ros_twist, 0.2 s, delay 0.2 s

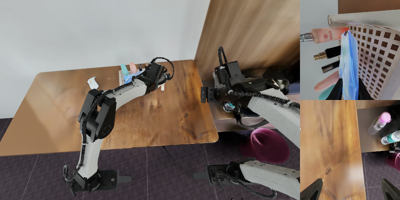R 319 -263 166, 49 -4 -87, -9 -100 -1, 94. L 521 37 99, 79 12 -60, -60 -9 -80, 23. Camera 0 1 700, 51 5 -86, -4 -100 -8

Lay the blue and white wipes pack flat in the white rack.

right_twist: {linear: {x: 0.000, y: 0.000, z: 0.000}, angular: {x: 0.00, y: 0.00, z: 0.00}}
right_gripper: {position: 0.094}
left_twist: {linear: {x: -0.030, y: -0.011, z: 0.005}, angular: {x: -0.02, y: 0.16, z: 0.01}}
left_gripper: {position: 0.024}
